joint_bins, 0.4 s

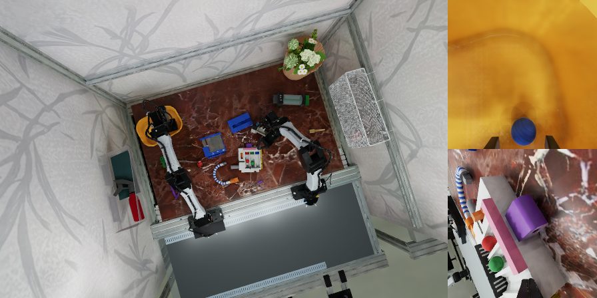R joints 15 127 83 -62 -49 -20, 304 -94 39, -36 69 -63, 29 -56 -78, 0. L joints 8 152 140 -62 11 6, 572 349 37, 30 -14 -94, -3 -99 14, 35. Camera 285 116 1378, 5 -1 -100, -27 -96 0

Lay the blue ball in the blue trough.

128 128 128 128 128 128 0 127 131 127 132 128 127 99
